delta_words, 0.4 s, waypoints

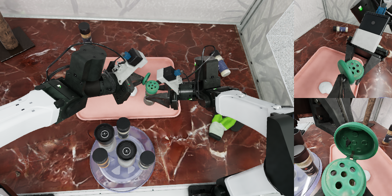R 66 581 307, -95 30 7, 7 1 100, 36. L 32 519 313, 81 42 41, 46 -2 -89, 0. Camera 711, 9 89 44, 100 -10 0

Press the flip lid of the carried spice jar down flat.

R close 36 L right 27 down 5 near 7 tipaway 1 ccw 1 tipright 1
